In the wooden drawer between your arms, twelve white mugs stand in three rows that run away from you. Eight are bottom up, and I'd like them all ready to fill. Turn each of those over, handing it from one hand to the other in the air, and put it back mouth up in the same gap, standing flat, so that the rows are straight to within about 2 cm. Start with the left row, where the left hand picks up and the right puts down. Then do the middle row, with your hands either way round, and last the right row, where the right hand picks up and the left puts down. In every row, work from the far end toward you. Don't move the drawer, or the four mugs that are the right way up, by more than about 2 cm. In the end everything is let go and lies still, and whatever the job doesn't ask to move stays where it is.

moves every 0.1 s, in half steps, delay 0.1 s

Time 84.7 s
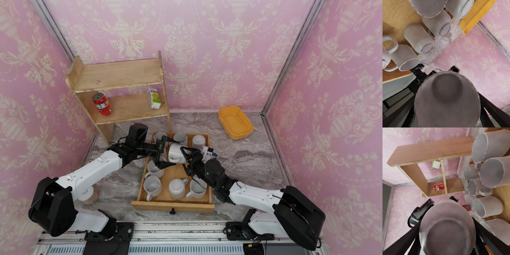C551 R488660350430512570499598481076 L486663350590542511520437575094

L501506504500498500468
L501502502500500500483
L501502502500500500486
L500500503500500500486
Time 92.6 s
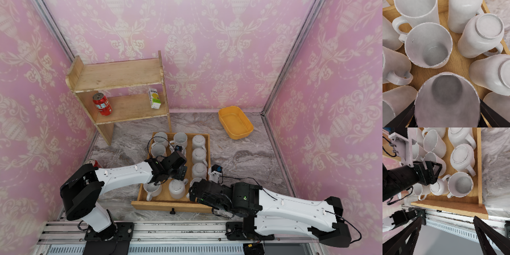C551 R507673309460583540588547490094 L483699351520583553594499465078

L498524501
L498524501
L497520500498500504518
L497512500500500503518
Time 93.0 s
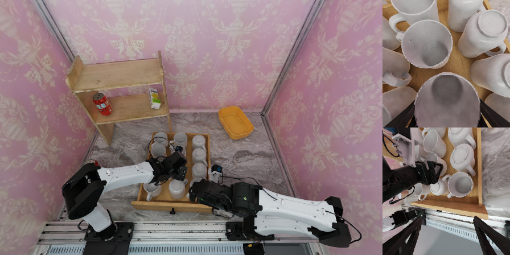C551 R507673309460583540588547490094 L483701352519583552594500465081

R496506501498496491500 L488480491496500505514
R490512503497492482500 L474460479490500513500
R480516507495490476500 L483432478489504508500
R480520510494490472500 L500404483494508499500
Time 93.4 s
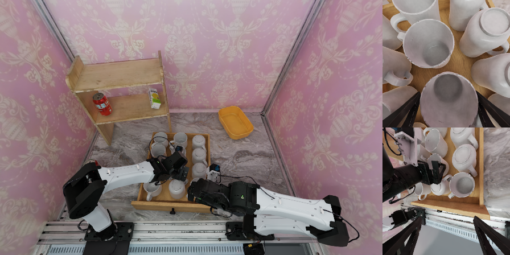C551 R505672309462584539589544492094 L482699352517584552594502466094

R481522512493490470500 L510396483495512494500
R496514508494494479500 L504434479492510496500
R489516516493494478500 L478452491484508492500
R483522523493494470500 L454462505479508489500
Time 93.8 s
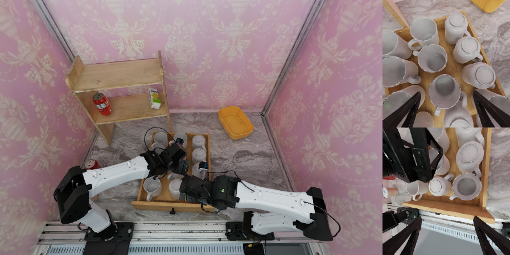C551 R500675311471589536594533496094 L485685352522582553593499463094

R472526529490494467500 L445454517477506483500
R467532533490494467500 L439448526479506479500
R469532536489494468500 L444450522481508475500
R466532541489494468500 L441456522479508473500
